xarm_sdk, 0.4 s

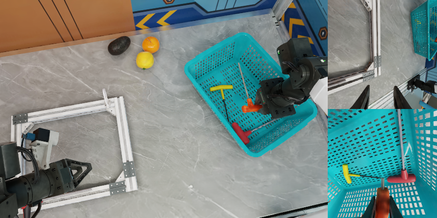R 347 -318 121, 10 12 -99, -99 -3 -10, 19. L 266 182 175, 27 -62 -74, -4 -77 63, 35. Camera 160 7 774, 34 -8 -94, -20 -98 1
right.set_servo_cartesian([346.6, -318.0, 120.7, -174.0, 6.8, -87.8])
right.set_gripper_position(175)
left.set_servo_cartesian([266.4, 182.3, 175.3, 139.3, -13.2, 8.4])
left.set_gripper_position(322)

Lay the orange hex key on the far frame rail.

right.set_servo_cartesian([354.5, -277.8, 194.0, -154.0, 17.5, -71.9])
right.set_gripper_position(0)
left.set_servo_cartesian([271.2, 146.2, 184.4, 128.6, -3.0, 7.8])
left.set_gripper_position(331)
